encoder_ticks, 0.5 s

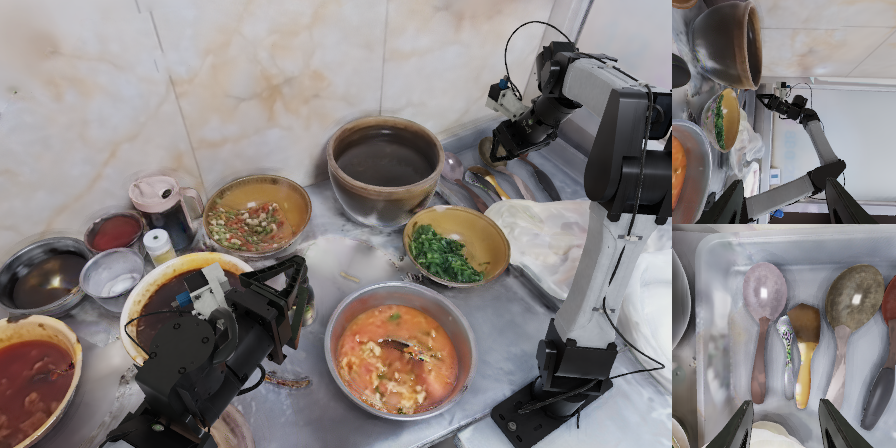R joints -36 111 95 -54 -14 -31, 387 -573 123, 40 0 -92, -4 -100 -2, 48. L joints -56 86 40 45 6 -92, 241 -42 239, 48 -88 -1, 4 1 100, 59. Camera -74 84 710, 58 -34 -74, -50 -87 0
1642,3316,3131,1430,1890,1696,48,1411,3026,2499,2564,2112,1001,59

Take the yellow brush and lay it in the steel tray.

1665,3208,3091,1392,1906,1733,49,1411,3026,2499,2564,2112,1001,60
